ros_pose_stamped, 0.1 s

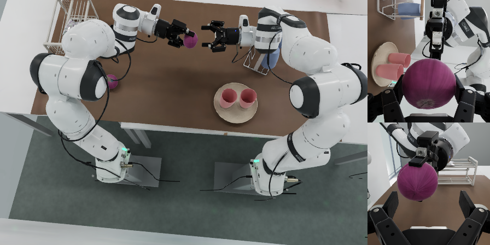R 488 -6 273, -9 100 1, 100 9 -2, 87. L 462 37 273, -22 -96 -16, 3 -17 98, 71. Camera -217 21 1193, 31 2 -95, 8 -100 1
right_pose: {position: {x: 0.4877, y: -0.0062, z: 0.2728}, orientation: {x: -0.480, y: -0.515, z: -0.476, w: 0.527}}
right_gripper: {position: 0.0874}
left_pose: {position: {x: 0.4619, y: 0.0368, z: 0.2733}, orientation: {x: 0.760, y: -0.059, z: -0.097, w: 0.640}}
left_gripper: {position: 0.0707}

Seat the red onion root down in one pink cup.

right_pose: {position: {x: 0.4837, y: -0.0101, z: 0.2801}, orientation: {x: -0.480, y: -0.519, z: -0.480, w: 0.521}}
right_gripper: {position: 0.0876}
left_pose: {position: {x: 0.4831, y: 0.0112, z: 0.2805}, orientation: {x: 0.737, y: -0.073, z: -0.087, w: 0.666}}
left_gripper: {position: 0.0314}
